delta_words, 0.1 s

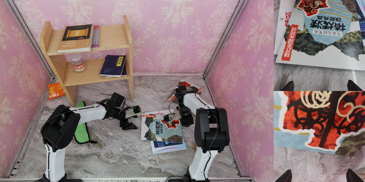R 286 835 460, 26 96 3, -14 1 99, 71. L -5 830 443, 75 66 -3, 3 -7 -100, 74. Camera 877, 0 78 63, 100 0 0

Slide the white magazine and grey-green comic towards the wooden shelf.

R right 3 down 6 tipaway 0 close 1 L left 5 near 2 tipnear 2 ccw 3 tipleft 1 open 1
